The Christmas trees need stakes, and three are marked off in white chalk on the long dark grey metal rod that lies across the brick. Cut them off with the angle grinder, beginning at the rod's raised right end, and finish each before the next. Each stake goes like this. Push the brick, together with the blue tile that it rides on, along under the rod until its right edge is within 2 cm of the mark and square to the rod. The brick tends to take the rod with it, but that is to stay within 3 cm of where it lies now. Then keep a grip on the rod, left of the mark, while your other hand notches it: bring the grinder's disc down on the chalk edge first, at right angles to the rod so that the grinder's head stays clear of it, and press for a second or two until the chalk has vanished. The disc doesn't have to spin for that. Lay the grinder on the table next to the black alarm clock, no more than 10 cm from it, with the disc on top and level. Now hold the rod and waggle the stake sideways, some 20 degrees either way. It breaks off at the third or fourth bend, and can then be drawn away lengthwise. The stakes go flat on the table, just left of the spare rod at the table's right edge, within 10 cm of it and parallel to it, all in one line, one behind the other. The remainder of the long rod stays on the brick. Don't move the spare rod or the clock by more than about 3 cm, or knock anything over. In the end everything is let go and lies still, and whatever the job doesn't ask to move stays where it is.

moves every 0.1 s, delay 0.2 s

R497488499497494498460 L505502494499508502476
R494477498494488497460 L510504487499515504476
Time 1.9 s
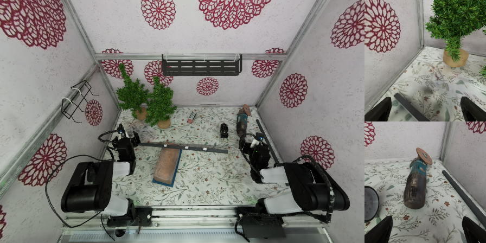C551 R607673354527527592596495473094 L418667359459526588591503541094

R491465498493482495472 L515504482499522506487
R489464499491479494492 L518498483501526508500
R485476497485476494500 L522494486503528509500
R482486494482475494500 L525493486503530509500
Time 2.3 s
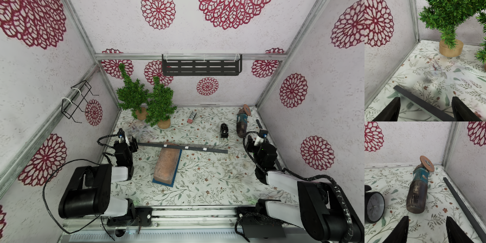C551 R607662353520526595598493481050 L420671354469530590595506531071

R479489492481474494500 L527495486503531509500
R477489490482474494500 L527495485503531510500
R475489488483474495500 L529498484502532510500
R474488485485474495500 L530500483501532510500
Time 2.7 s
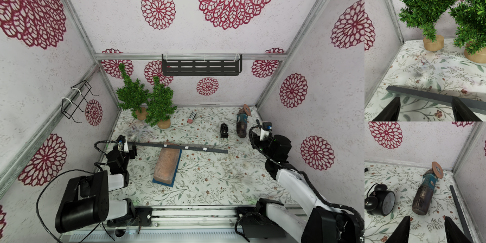C551 R605652353503535594599485502048 L423672348490529595599511507071

R471490483486475495500 L531503482500532509500
R469490481487475495500 L532508481499532508500
R467492480488475495500 L532512480498532508500
R466493479488475495500 L532512479497532508500
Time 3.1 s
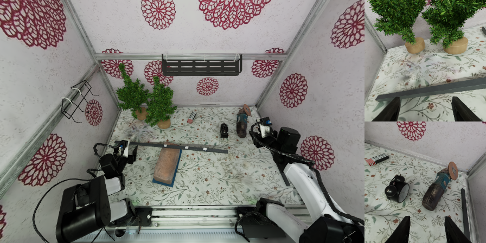C551 R599647351485548587595482526048 L429672344514528595596519480071

R464497478488476496500 L532511480498532508500
R460500477487475496500 L531507482499532507500
R458504475487475496500 L531508482500532507500
R459504475487476496500 L532510481499531506500
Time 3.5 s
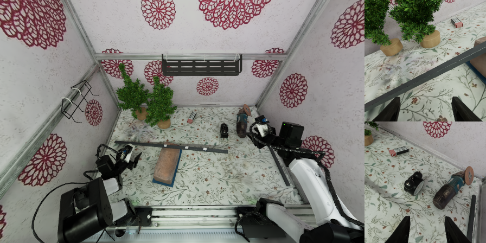C551 R591643347471557577586480548048 L436676338537533587586524454071

R457504473488476496500 L533512480498531505500
R456503472488477496500 L533513480497530505500
R455503471488477497500 L532512482498530504500
R456502471488478497500 L532511482498530504500
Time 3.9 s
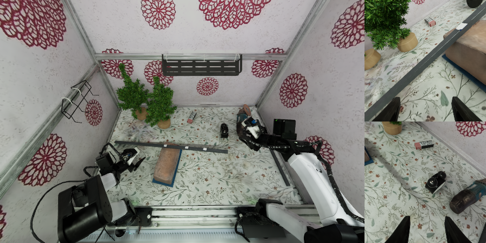C551 R579644341458567561571483568048 L443679335556538573568530433071

R469502478491484498500 L524508484498522502500
R472503479491484498500 L524506486498522501500
R475503480491485497500 L524505487498522501500
R478501483493486498500 L520503490498519500500
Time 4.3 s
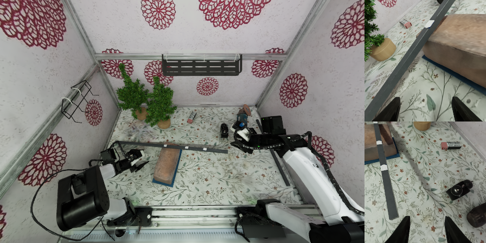C551 R567645335450573545555487582048 L450682333569544557547532418071

R480501484492485498500 L521503490498519500500
R484502485492485498500 L521504490497519500500
R483502486492485498500 L521504492497518500500
R485503485493487499500 L517503492497515500500
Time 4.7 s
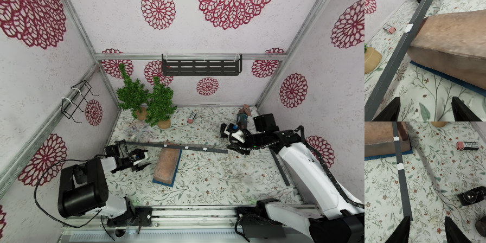C551 R561646332447578534544491589048 L455684332577548543529534410071

R487503485494489500500 L513503491496512500500
R488502487495490500500 L512503492496510500500
R487501488495490501500 L511503493496509500500
R487501489495490501500 L511503493496509500500
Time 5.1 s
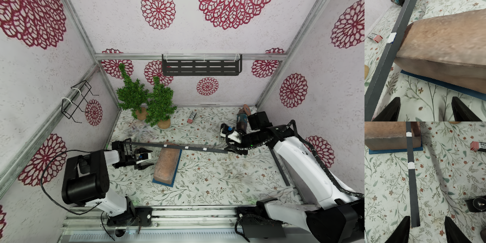C551 R558648330447581524534494594048 L459685332581549531515534407071

R487501489495491501500 L510503494495509500500
R489500490495492501500 L508502494495507499500
R492498491496494502500 L506501493495505499500
R494496493497496502500 L504500492495503498500
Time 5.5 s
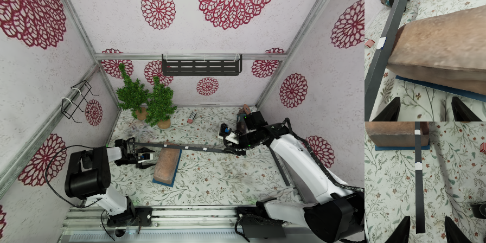C551 R556650328447583518527497596048 L462686332582551524506534406071

R495495493497497502500 L504500493495502498500
R495495493497497502500 L503500494496502498500
R495495494497497502500 L503499494496501498500
R495497494498498502500 L503499495496501498500
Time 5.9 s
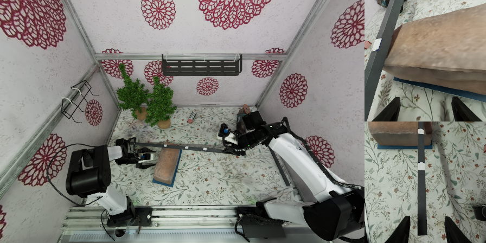C551 R555650328447583516525497597048 L462687332583552522504534406071

R496499495498499502500 L503499496497501498500
R498500497 L502499498
hold
hold
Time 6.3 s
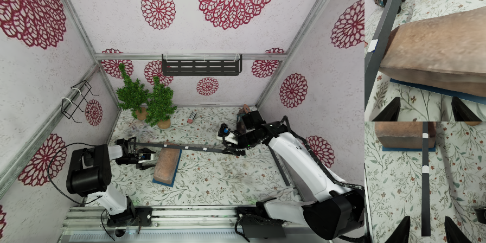C551 R554649327445582513523499597048 L463687331583552519503530405071

hold
hold
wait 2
R489517503
R478534506499500499500
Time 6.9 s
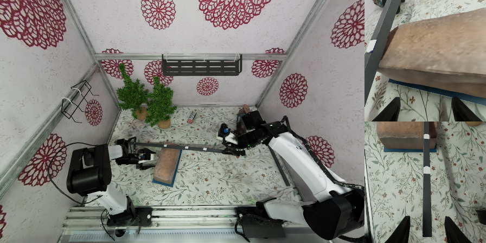C551 R554649326444582513523500597048 L463687330584552519503530405071

R477536507
R483528511
R492514515504503499500
R496507513504503500500
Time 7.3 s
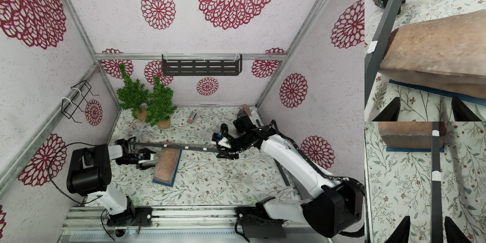C551 R548657325444583508520504598048 L463687330584551519503530405071

R499506509503502499500
R500507506502502498500
R501507504
R502507504
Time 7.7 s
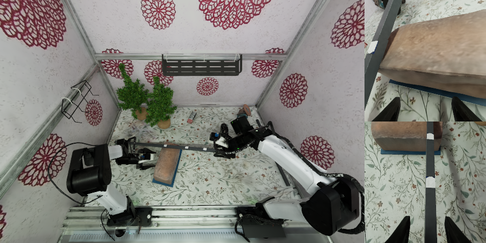C551 R546658327443582511521502598048 L463687330584551519503530405071

R502506504500502498460 L502499499500501500500
R502506504500502498460 L505498499500503500500
R501500503500501497472 L507498498500504500500
R499494502500501497486 L509497497499505500500
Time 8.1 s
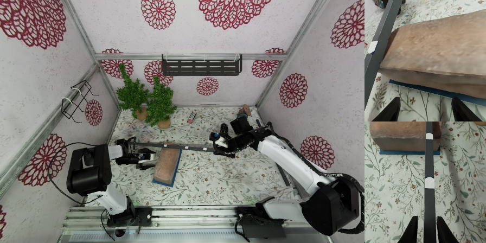C551 R546659328443582512522501598021 L463687330584551519503530405071

R498488502500501496486 L508498495498504500500
R496484502499500496486 L506499495498503500500
R497486502499500497490 L505500495
R498489501 L504500496
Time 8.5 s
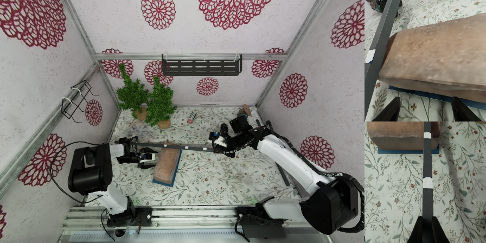C551 R546658328446583512523501597014 L466686331585551516499531405071

R499491501 L506500495498502500500
R499492501 L506500495499503500500
R499492501 L508500495499503500500
R499492501 L509500495
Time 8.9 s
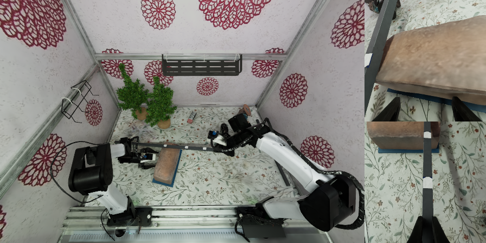C551 R545657328448584511523502597014 L466686330585551515498531405071

R499492501 L511500494498504500500
R499494501 L514500493498506500500
R499495501 L516500492498507500500
R499497501 L518500491499507499500
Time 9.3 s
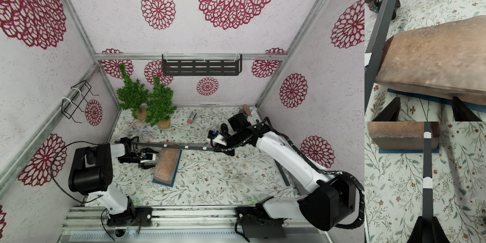C551 R545656328448585511523502597014 L467686330585551514497531405071

R499497501 L519501490498507499500
R499497501 L520501489498507498500
R499497501 L522501488497508498500
R499498501 L522501487497508498500
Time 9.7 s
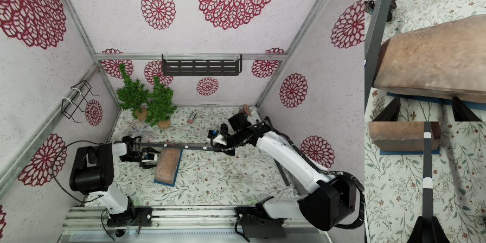C551 R545655328448585511523502597014 L469686330584553511492532406071

R499498501 L523501487496509498500
R499498501 L522502486496509498500
R499498501 L522502486496508498500
R499498501 L522502485496507498500
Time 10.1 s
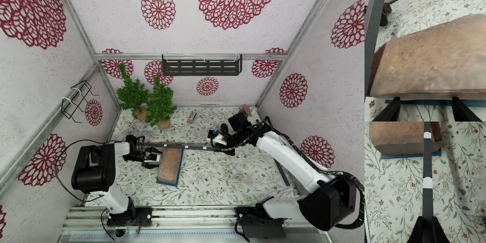C551 R545655328448585511523502597014 L473685330585553507487533407071

R499498501 L523502484495508498500
R499498501 L524502483495509498500
R499498501 L524502482495508498500
R499498501 L524502480494506498500
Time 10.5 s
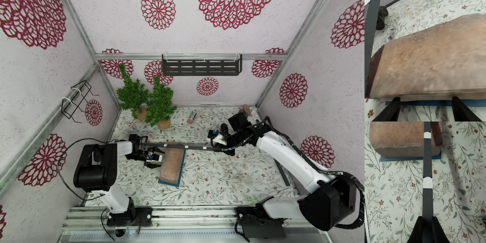C551 R545655328448585511523502597014 L476685330585553504483534408071

L524502480494505498500
L524502479494504498500
L524502479494504498500
R500500500 L500500500500500500500
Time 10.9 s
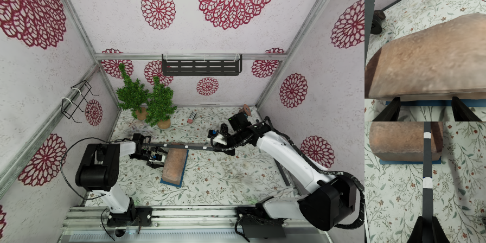C551 R545655329448585511523502597014 L480685329585553501480535408071

L500500500500500500500
hold
hold
hold
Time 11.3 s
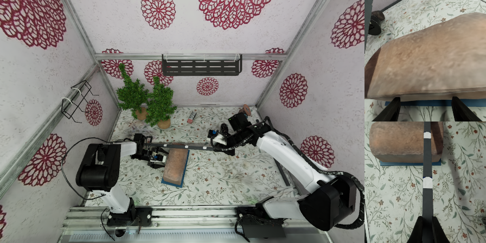C551 R545655329448585511523502597014 L481686329585553501479535409071

L497500497496501499500
L494501495493501498500
L497501494493502498500
L500500493495502499500
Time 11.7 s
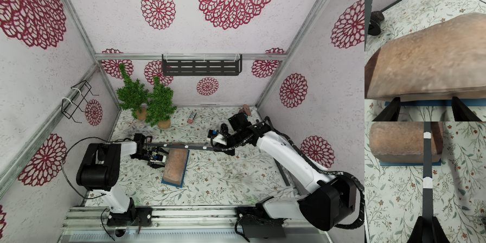C551 R545655329448585511523501597014 L481686329585552499479534408071

L503499493497502499500
L505498495
L506499496
L508499496
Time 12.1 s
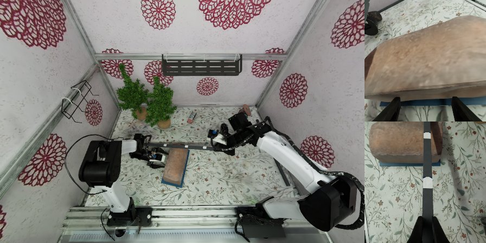C551 R545655329448585511523501597014 L480686328586551496478530407071

L509499495
L512500495
L515500494
L517500493
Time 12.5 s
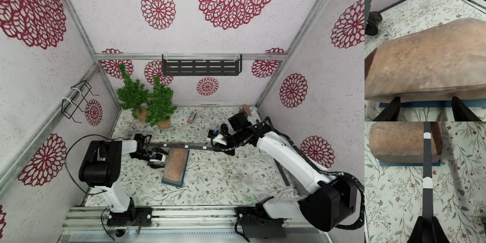C551 R545655329448585511523501597014 L481686328586551496479529407070

L520500492
L521500491
L522500490
L522500489
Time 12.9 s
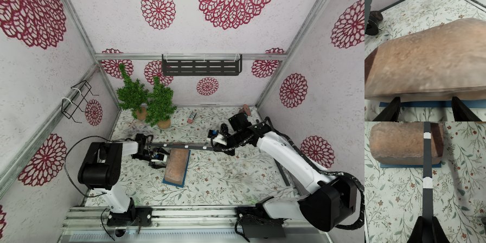C551 R545655329448585511523501597014 L483686328586551497480529407070

L522501488500503500500
L522501488499503500500
L522501487499503500500
L521501486498503499500
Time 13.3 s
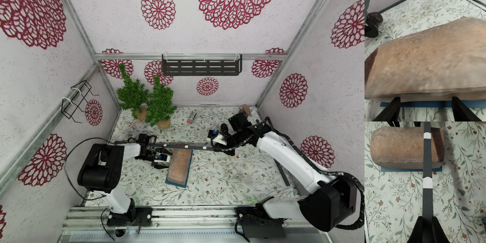C551 R545655329448584511523501597014 L487686328586552498480530407070

L521501486498503499500
L521501485498503499500
L522501485498503500500
L522501484499503500500
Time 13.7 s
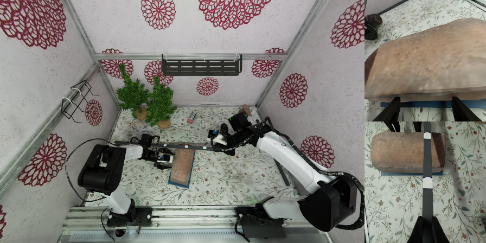C551 R545655329448584511523501597014 L490686327586551498480531407070

L522501484498503500500
L521502484498503500500
L521502484498503500500
L521502483498503500500
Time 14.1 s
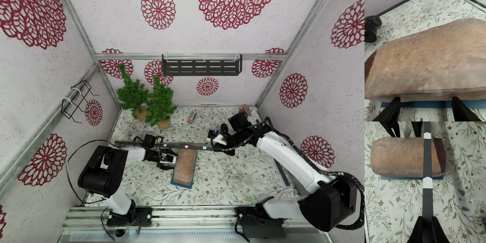C551 R545655329448584511523501597014 L494685326586552498480531407070

L521502482498503500500
L521502482498503500500
L521502482498503500500
L521502482498503500500
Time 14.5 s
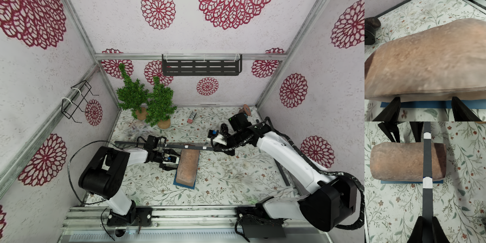C551 R545655329448584511523501597014 L498685325586552498480531407070

L521502482498503500500
L521502482498503500500
L520502482498503500500
L520503482498503500500
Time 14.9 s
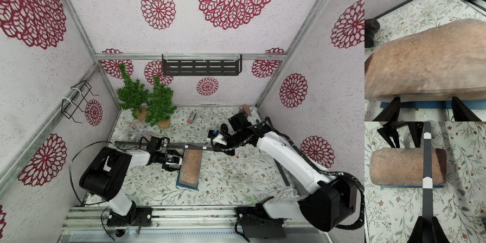C551 R545655329448584511523501597014 L502685324586552499480531407070

L510503485498503500500
L499503489498503500500
L497503489498503500500
L498502489498503500500
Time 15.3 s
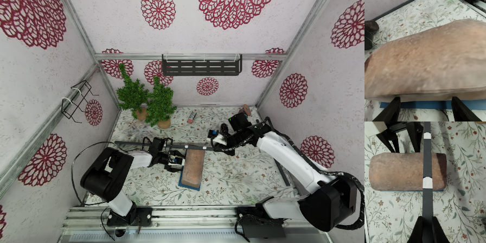C551 R545655329447584511523501597014 L505685323586552499480531407070

L499502491498502500500
L499502492
L500502493
L500501493
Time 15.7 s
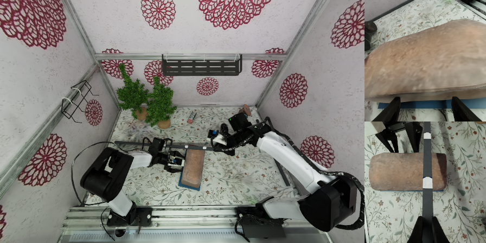C551 R545655329447584511523501597014 L505685322586552497478531407070

L500501493
L500501493
L500501493
L500501494
L500500496
L501500498
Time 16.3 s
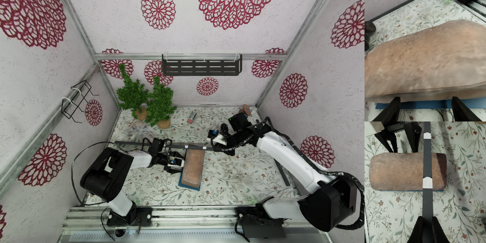C551 R545655329447584511523501597014 L504686321586551496478530407070

hold
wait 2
R504515499500500502490 L489494500
R507529499501500504490 L476488501
R508540499502500506490 L471485507492493503478
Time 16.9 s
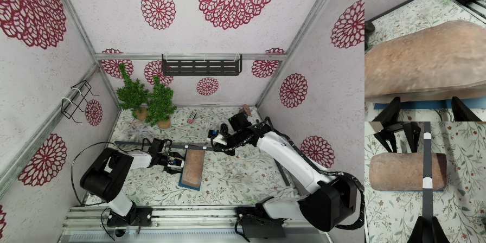C551 R545655328447584511522501597014 L504686320586551495477529407071

R509541502504499507490 L469483518486484507478
R506527505505499506490 L473483524482477510488
R503515506505499504490 L473484526479473512500
R502507506504499500490 L471488527477470514500
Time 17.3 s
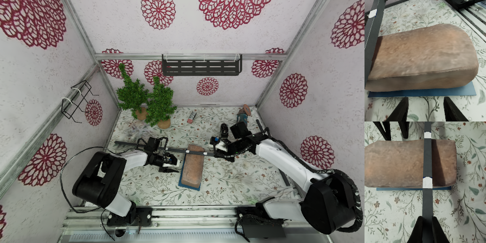C551 R548668326441580510523505597014 L498683318584553492480517403049

R502506506503500498490 L469490529476467515500
R501506505503500498532 L468491529475466515500
R501506505503500498532 L468491529476465515500
R515490502502500498525 L467491530477464515500
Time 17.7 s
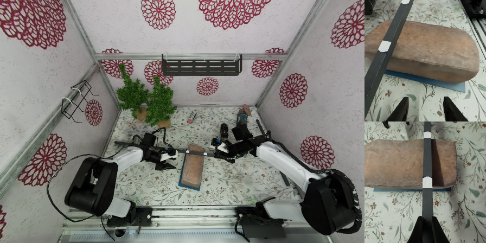C551 R548669326439578511522504597017 L492679321579561497503491400049

R530474495500501497500 L466492529478463515500
R530469496497508498540 L465492530479462515500
R521470499496515501540 L464493530480462515500
R521485506492519502524 L462493531481461514500
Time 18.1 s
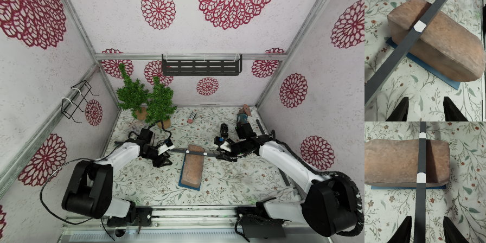C551 R552665328438577515524500597054 L485677324571571501533468411049

R527496516488523503500 L461494531482461514500
R540501532488527503500 L460496531483460514500
R545501542489527504500 L459497531483460514500
R543503542489526504500 L458500531483459514500
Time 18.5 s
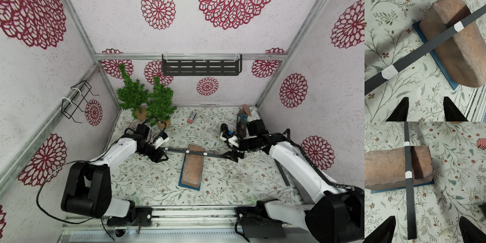C551 R559658332439575525541503591087 L478674328561579505562456435049

R538503540491525504500 L456502532483458514500
R534502537492525505500 L456503531485458514500
R535501538492526505500 L455502531486458514500
R537501540492527505500 L455502530487458514500
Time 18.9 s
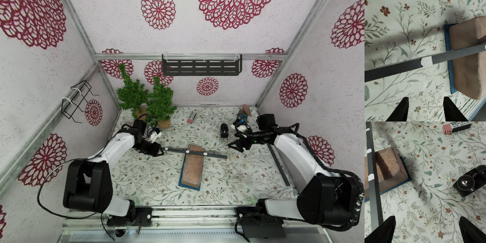C551 R573658344443575535563512577087 L470674333550586507583454468049

R539502542493527505500 L454502531488457515500
R540504541493528504500 L454503530489457515500
R542507541492528503500 L454503529490457515500
R542510541492529503500 L454503528491456515500
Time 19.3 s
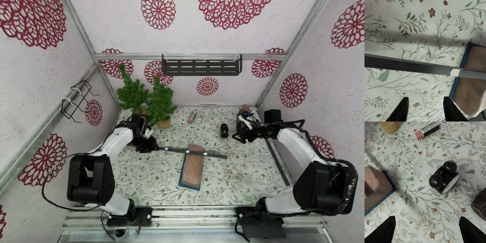C551 R583657356447573544578521558087 L462674338538592508592461506049

R542513541492529503500 L454503528492456516500
R542517539492530503500 L455504527493456516500
R542519539492530503500 L454504526494455516500
R543523540492531503500 L453505525495455517500
